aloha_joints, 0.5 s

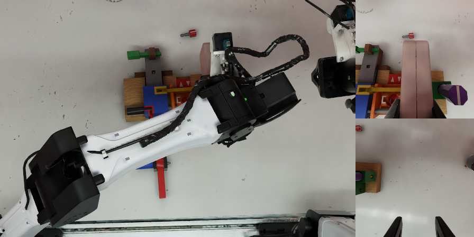R joints -4 74 71 -63 -5 -11, 291 -313 201, 41 5 -91, 13 -99 0, 40. L joints -66 130 118 -60 -42 -63, 308 -110 144, 70 6 -71, 8 -100 0, 31. Camera 0 0 854, 31 -5 -95, -3 -100 4
[-1.152, 2.265, 2.062, -1.039, -0.727, -1.095, 0.34, -0.066, 1.289, 1.232, -1.106, -0.082, -0.191, 0.44]

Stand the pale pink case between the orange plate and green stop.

[-1.151, 2.270, 2.041, -1.013, -0.727, -1.094, 0.00, -0.066, 1.289, 1.232, -1.106, -0.082, -0.191, 0.44]
